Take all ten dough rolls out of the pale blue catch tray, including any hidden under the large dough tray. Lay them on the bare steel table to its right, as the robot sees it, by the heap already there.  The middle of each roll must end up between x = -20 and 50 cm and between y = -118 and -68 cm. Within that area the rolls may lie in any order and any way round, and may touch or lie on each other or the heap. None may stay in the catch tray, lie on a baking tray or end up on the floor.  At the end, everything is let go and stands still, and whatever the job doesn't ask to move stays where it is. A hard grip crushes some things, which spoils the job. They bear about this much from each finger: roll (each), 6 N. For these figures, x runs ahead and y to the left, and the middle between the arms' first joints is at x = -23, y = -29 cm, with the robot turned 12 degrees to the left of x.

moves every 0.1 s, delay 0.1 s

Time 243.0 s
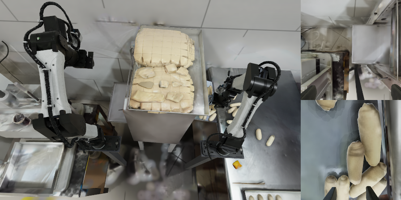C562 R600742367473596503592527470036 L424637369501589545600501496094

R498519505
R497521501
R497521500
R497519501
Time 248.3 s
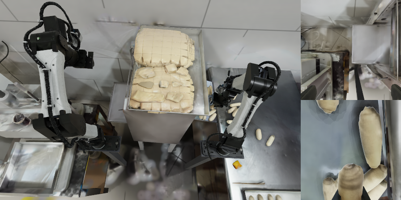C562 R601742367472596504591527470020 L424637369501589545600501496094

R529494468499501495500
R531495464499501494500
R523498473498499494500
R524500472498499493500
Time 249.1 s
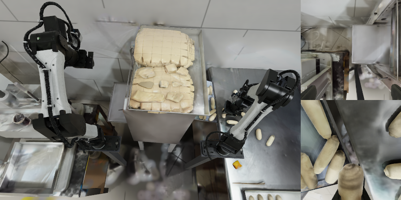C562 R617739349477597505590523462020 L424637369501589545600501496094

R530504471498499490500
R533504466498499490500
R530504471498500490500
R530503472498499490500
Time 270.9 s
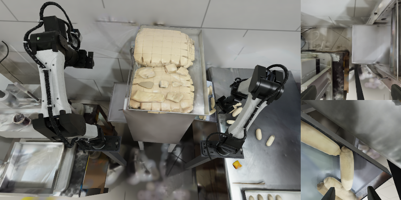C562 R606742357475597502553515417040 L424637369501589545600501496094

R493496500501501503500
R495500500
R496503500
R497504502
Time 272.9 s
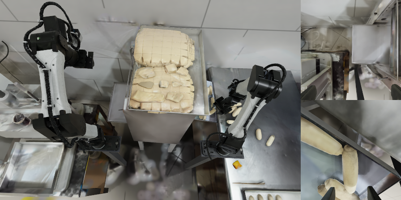C562 R603745357473596503551517416040 L424637369501589545600501496094

R495514505
R495514504
R497513504
R498512504
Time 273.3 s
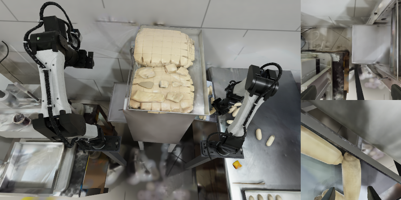C562 R602749358473596503551517416040 L424637369501589545600501496094

R498510504
R498509504
R498507505
R499506504
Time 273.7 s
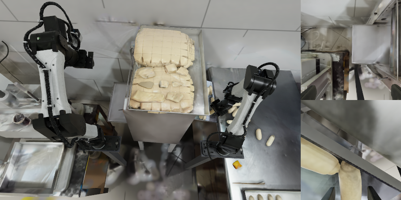C562 R601753358473596503551517415040 L424637369501589545600501496094

R499503502
R499501500500500500500
hold
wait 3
R499501500500500500479
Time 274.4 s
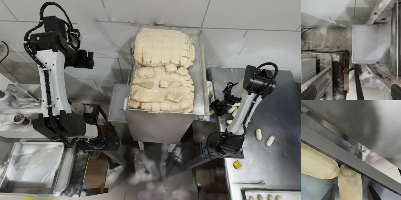C562 R601754358473596503551517415040 L424637369501589545600501496094

R499500500500500500479
R498500501500500500488
hold
hold
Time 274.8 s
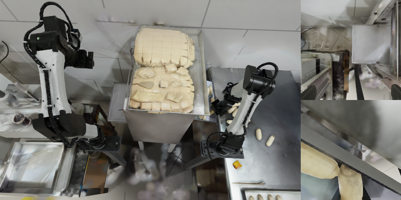C562 R601754358473596503550517415021 L424637369501589545600501496094

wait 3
R500497500
R501493500
R504483500
R506474500
R508465499
R510460500
R508469498
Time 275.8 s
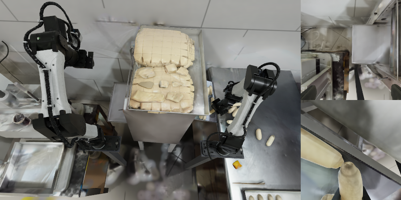C562 R601749359473596504550518415021 L424637369501589545600501496094

R507480494
R505488492497500501500
R505489494
R505489496
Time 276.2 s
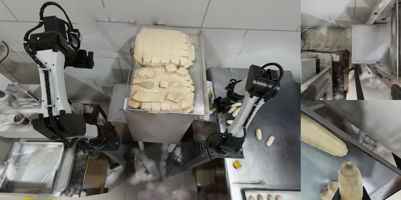C562 R601746358473596504550517415021 L424637369501589545600501496094

R506489498
R505490500
R504492502
R502496502
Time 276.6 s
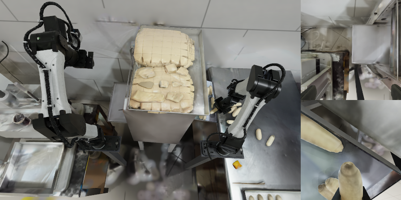C562 R602744357472596502550516415021 L424637369501589545600501496094

R501499502
R501500502
R502500503
R502500503
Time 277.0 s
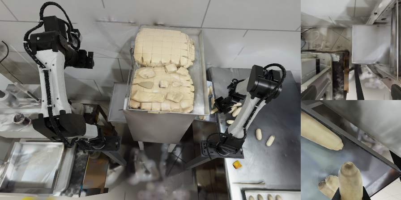C562 R602743357472596502551516415021 L424637369501589545600501496094

R501500503
hold
hold
hold
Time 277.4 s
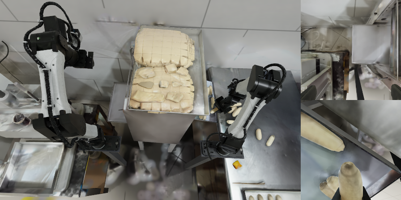C562 R603743358472596502551517415021 L424637369501589545600501496094

R509499501500499499500
R519497501500498499500
R532494500500495498500
R540494497500493497500
R540495493498490496500
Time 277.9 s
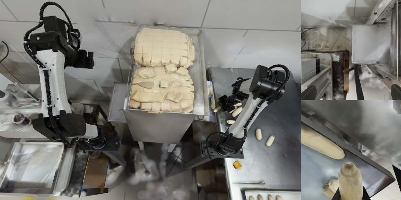C562 R610741360473596506551519416021 L424637369501589545600501496094

R540497490497488495500
R540499489496486495500
R541502487496485495500
R527506486495488497500
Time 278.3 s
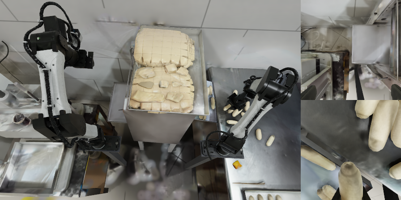C562 R624737361478597507558519421021 L424637369501589545600501496094

R525511484494487497500
R527514483493486497500
R536514486494485496500
R529513487494489497500
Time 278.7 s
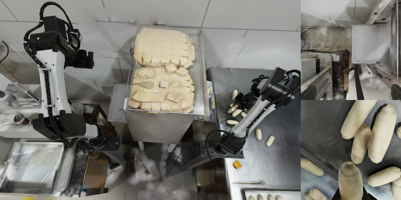C562 R635736361483598506567516428021 L424637369501589545600501496094

R529513487494488496500
R529514487494487497500
R536515489495486496500
R527515488495489497500
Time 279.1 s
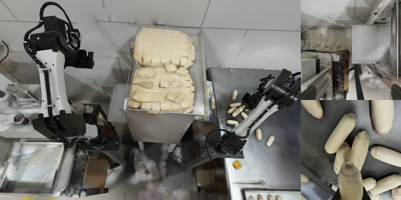C562 R647736361488599505575512435021 L424637369501589545600501496094

R528515487495489497500
R529516488494488498500
R535516491495487497500
R539520489495488497500
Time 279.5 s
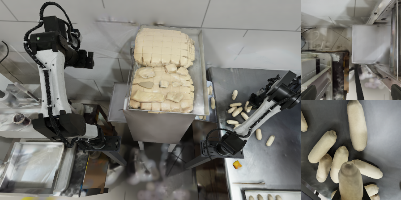C562 R659736360493600504581509442021 L424637369501589545600501496094

R537524488495488497500
R525526488494490499500
R516533489494491500500
R509536490494492500500
